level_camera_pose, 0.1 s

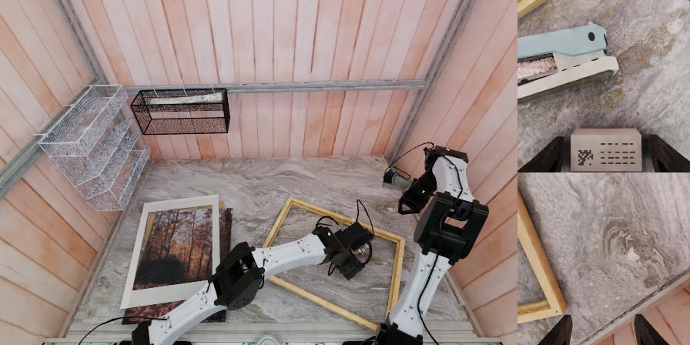R 482 737 535, -11 99 10, 65 0 76, 53. L 262 817 381, 43 87 25, 50 0 -87, 73. Camera 828, -2 72 70, 100 3 0
R620684384489599510565500576053 L565704345543587525550500413073

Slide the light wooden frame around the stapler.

R620683383487599510565501576053 L565702344543587525550501413074
